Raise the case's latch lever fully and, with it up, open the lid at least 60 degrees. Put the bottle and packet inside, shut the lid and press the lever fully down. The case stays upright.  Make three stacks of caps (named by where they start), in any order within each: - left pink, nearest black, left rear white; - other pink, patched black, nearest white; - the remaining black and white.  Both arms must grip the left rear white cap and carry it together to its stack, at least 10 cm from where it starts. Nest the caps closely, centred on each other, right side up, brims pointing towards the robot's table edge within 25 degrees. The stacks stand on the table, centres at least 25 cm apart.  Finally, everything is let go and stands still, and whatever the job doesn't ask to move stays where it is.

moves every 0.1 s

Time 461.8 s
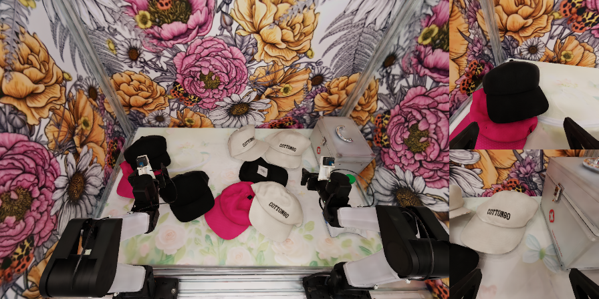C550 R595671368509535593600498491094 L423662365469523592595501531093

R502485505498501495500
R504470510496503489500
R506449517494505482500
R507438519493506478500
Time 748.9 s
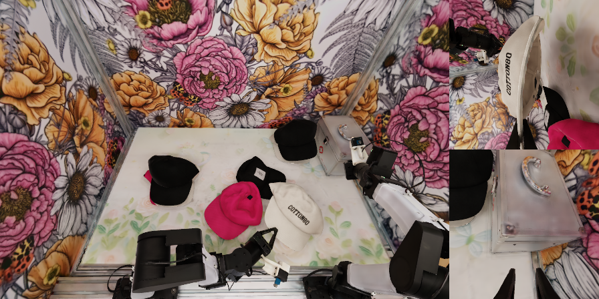C550 R627656366531558575592463490023 L543667304577507563487599505003

L500502500
hold
R486494498498503503540 L489494504500497501498
R472489496496506506540 L478485507500494501498
R468485495496507507540 L473481508500493500498
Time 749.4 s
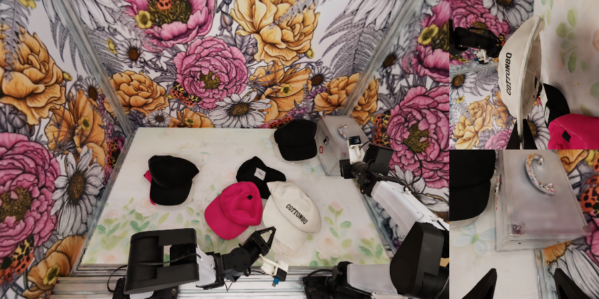C550 R625656366532560573593465489062 L541666305576508564486599505003

R463481492496508508531 L469478510500492500498
R465481487494511509522 L467483512499491502498
R461482486493513509507 L463485514499490504498
R471488485494511508500 L469491513499491504498
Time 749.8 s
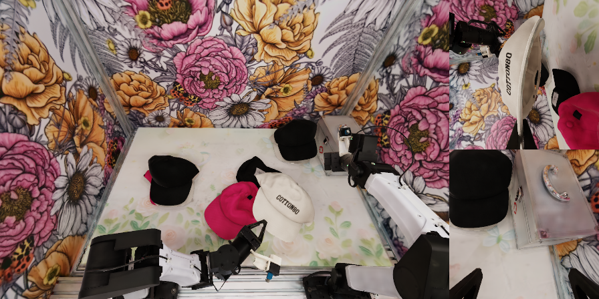C550 R610648366530566569595472486093 L531654307571504570490599504003

R472492483493513508500 L469492513499491505498
R470496481491513508500 L468495513498491506498
R461492484491514509500 L462491514498490506498
R470497486492511507500 L469493512499491505498
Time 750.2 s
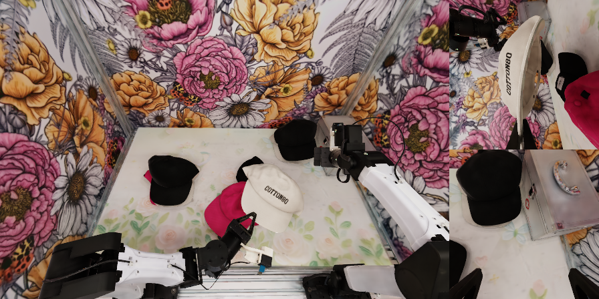C550 R598644364529572563596480479093 L522646310565503576491600503003

R472504483490513507500 L469495512498491506498
R470506481489514508500 L468499512498491508498
R462503483489514509500 L463494514498490507498
R470502485492512507500 L470496511498492506498
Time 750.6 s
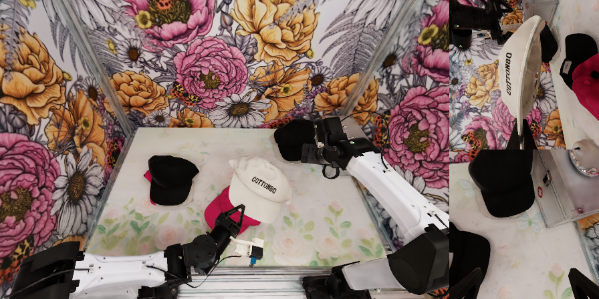C550 R586643363527579555595487472093 L513639313559503581492600502003

R472505483491513506500 L470499511498492507498
R470506481490513506500 L469499511497492508498
R462505483490513507500 L464493513498490507498
R471505484492511505500 L471492511498491505498
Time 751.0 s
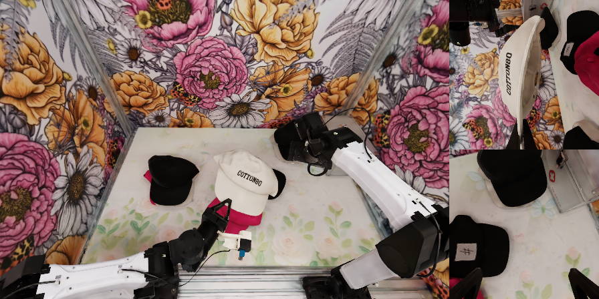C550 R574643361524585547593493464093 L503635316552505585489599501003

R472506482491512506500 L471492511498491505498
R470506482490513506500 L468492513498491505498
R461505483490513508500 L461489514498489504498
R468506483490510506500 L470490511499492503498
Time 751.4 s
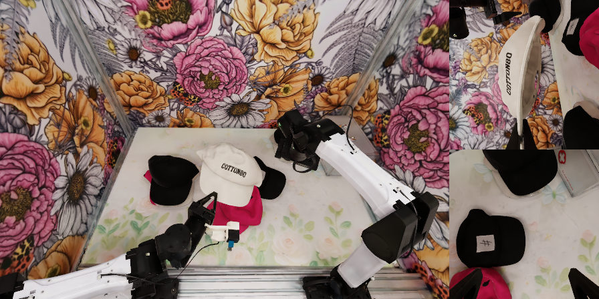C550 R563643359522589540590498456093 L492631320543506590488599499003

R469508480489510506500 L471493510498492503498
R468508480489511507500 L468498511498492504498
R460509480489512508500 L461497513498490504498
R468509481490509506500 L470495509499493502498
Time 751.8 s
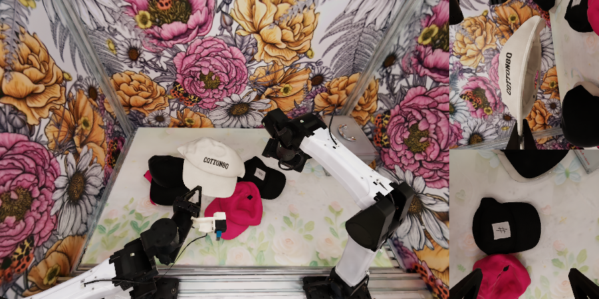C550 R553644358517593533586503449093 L481630324533507594487599497003

R470513481489510506500 L473498508498495503498
R469515481489510506500 L471501509498495503498
R462518481488511507500 L465503512498493503498
R469516482490508505500 L475502508499496503498
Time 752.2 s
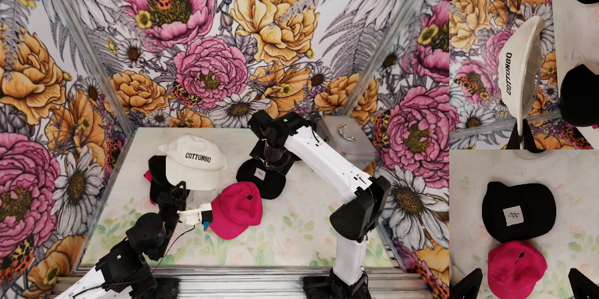C550 R540648356510596525580507440093 L467628328521507598489599495003

R470519482490508505500 L477504507499497503498
R471522482490509505500 L475508508498497504498
R465525484490509506500 L467510511498494504498
R472523485491507504500 L476511508498497504498
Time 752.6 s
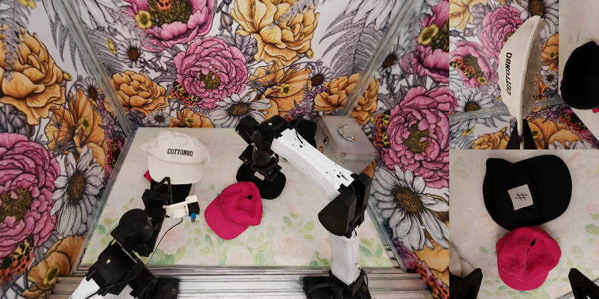C550 R530654353505598517575508434093 L455628331509506599491599495003

R472524486491507504500 L480514508497499504498
R472524487492508505500 L480514509497499504498
R470525488493507505500 L476512510497497504498
R471526487493506504500 L480511509497498504498
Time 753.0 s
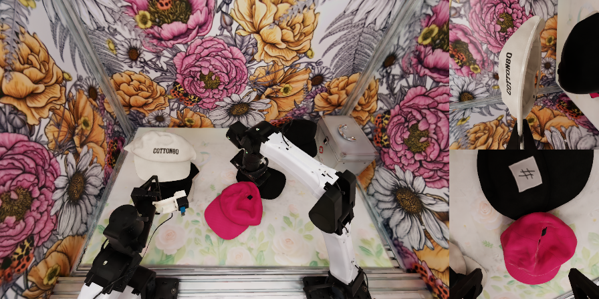C550 R521661351500599512569509429093 L445630334500508600490599492003

R481518489494504502500 L492508506498502503498
R485516490495504502500 L495509506498503503498
R488513491495504501500 L496509506498503503498
R487513491496503501500 L493508507499501503498
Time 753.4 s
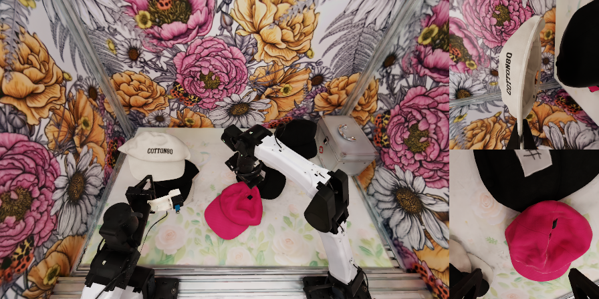C550 R517664351496599510566510426093 L441631335498509600490599491003

R488515489495502500500 L494506507
R489514489495501500500 L495504506500501502498
R491513489495501499500 L496503505
R492513490495501499500 L496502505
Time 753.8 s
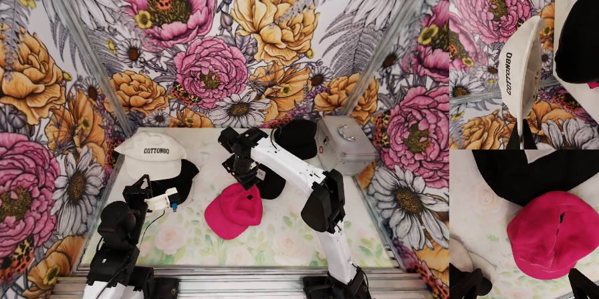C550 R513667350494599508564510424093 L438632336496510599490599490003

R492513490496501499500 L495503505500501502498
R493511490496501499500 L496504505
R496508490497500498500 L500504505
R498508490496500497500 L501503504
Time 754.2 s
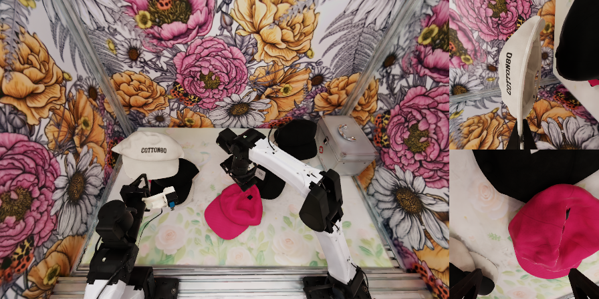C550 R511668350492599508562511423093 L436632336495510599490599490003

R500508490496499497500 L502503503
R500508490496499497500 L502503503
R501507490496499497500 L502503503
R502507490497499497500 L501503503
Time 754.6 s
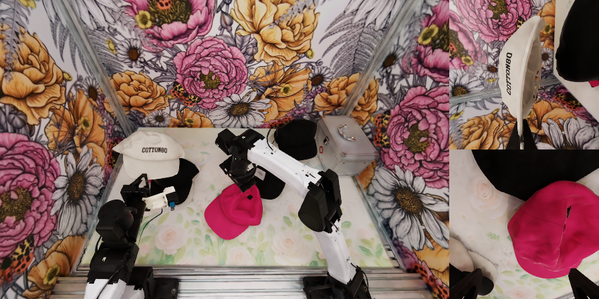C550 R510669349492599507563510423093 L436632337496510599490599490003

R502505492497500497500 L501503502
R503504495498500498500
R503502497
R502501499
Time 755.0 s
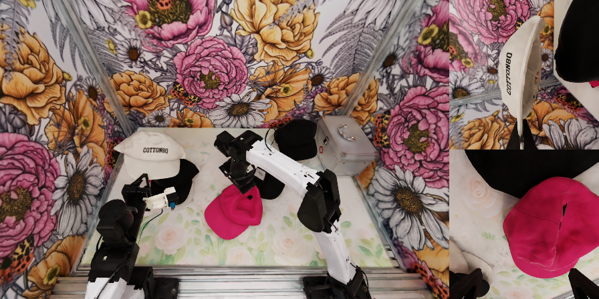C550 R511670348494600505563507423093 L437633337497510599488599490003

R502501500
hold
hold
hold
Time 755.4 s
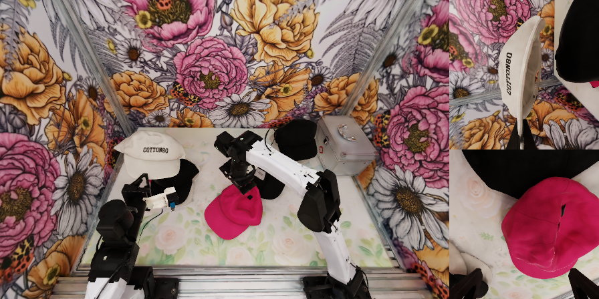C550 R511670348495600504563507423093 L437633337497510599488599490003

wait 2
R501511501499500499500
R501521500497500498500
R500520501497500498500
R498522502497499499500
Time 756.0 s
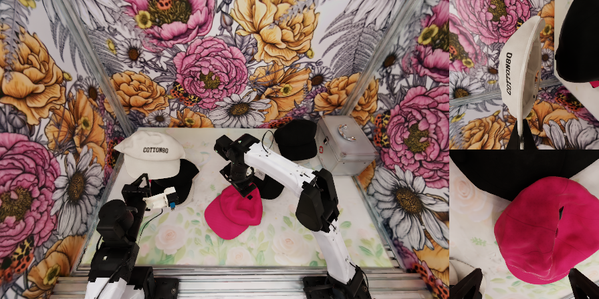C550 R512675347497600501563502423093 L437633337497510599488599490003

R497520502
R497517502499499500500
R497516503
R496514504
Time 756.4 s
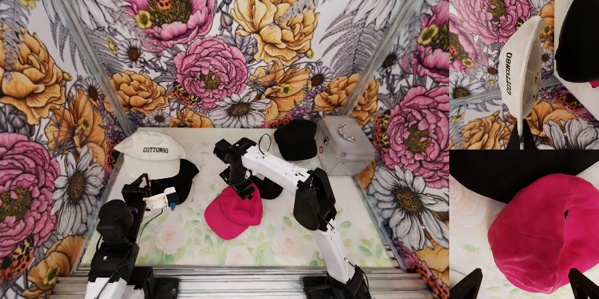C550 R512680346499600499563500423093 L437633337497510599488599490003

R497514503
R497510504
R497509504
R497509504
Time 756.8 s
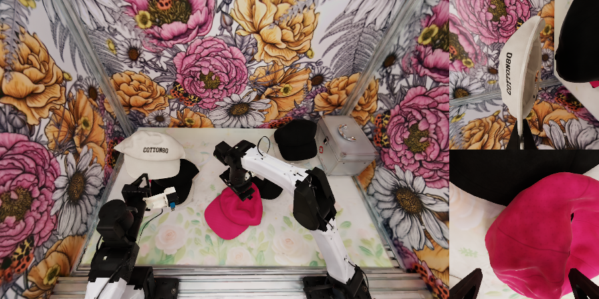C550 R512683346498600499563500423093 L437633337497510599488599490003

R497511503
R497512502
R497509503
R498506503
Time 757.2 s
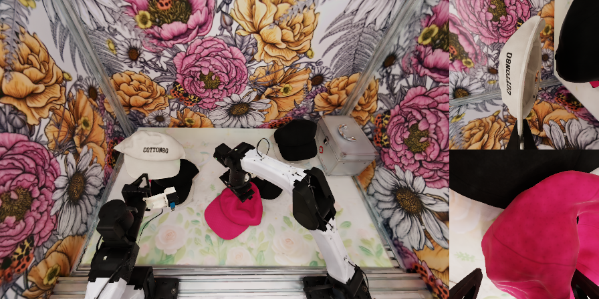C550 R512685346498600499563500423093 L437633337497510599488599490003

R498503503
R498503502
R498503502
R498502502
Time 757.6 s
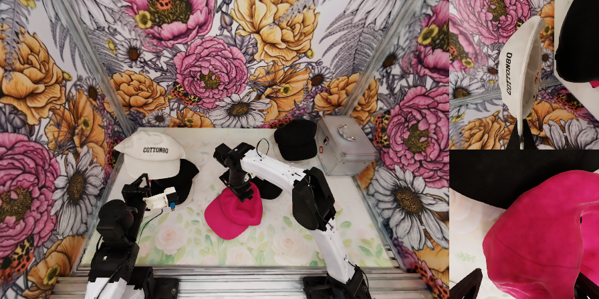C550 R511686347498600499563501423093 L437633337497510599488599490003

R499502501
R499501501
hold
hold
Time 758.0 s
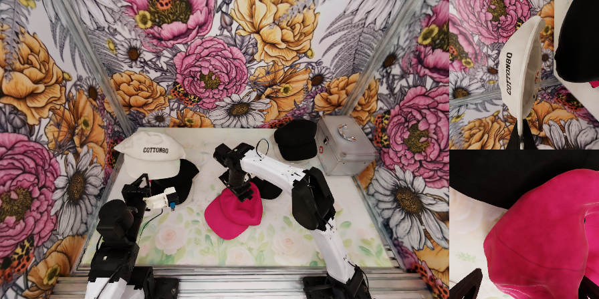C550 R511686347498600499564501423093 L437633337497510599488599490003

hold
R500500500500500500495
R500500501500500500495
R500500501500500500490
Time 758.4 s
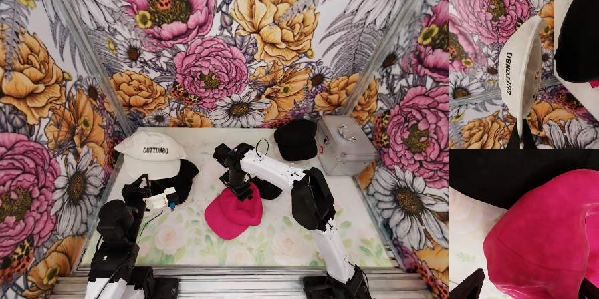C550 R511686347498600499564501423087 L437633337497510599488599490003

R500500500500500500490
R500499500500500500490
R500499501500500500490
R500499501500500500495
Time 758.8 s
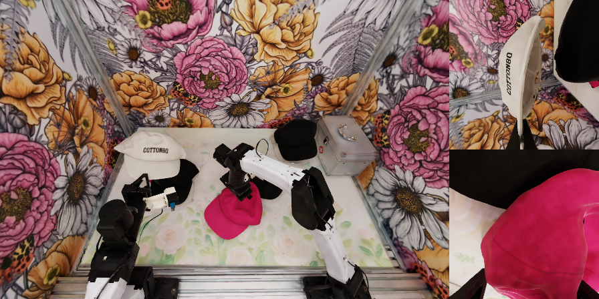C550 R511686347498600499564501423080 L437633337497510599488599490003

R500499501500500500495
R500498501500500500495
R500498501500500500505
hold
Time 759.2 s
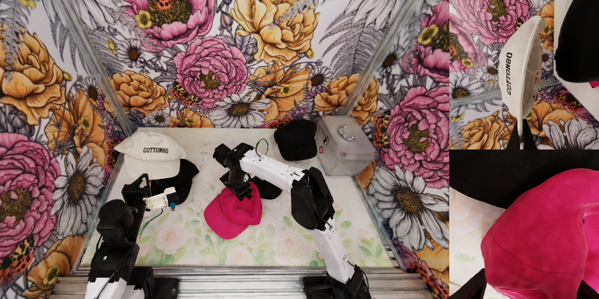C550 R511686347498600499564501423080 L437633337497510599488599490003

hold
hold
hold
hold
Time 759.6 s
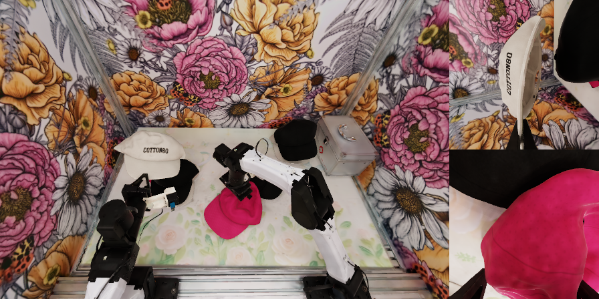C550 R511686347498600499564501423080 L437633337497510599488599490003

hold
R498497496500495501500
R496494493500489501500
R493494488500481500500
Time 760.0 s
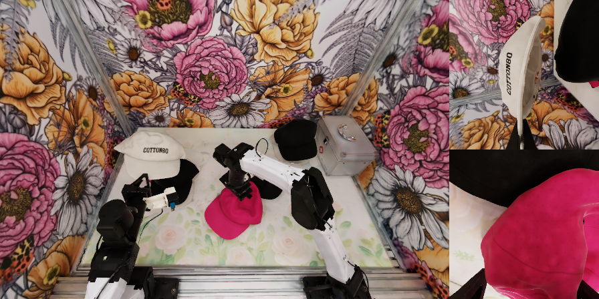C550 R511686347498600499568500426080 L437633337497510599488599490003

R491493483500476500500
R489492480501473501500
R487492477501471501500
R488492475501470501500
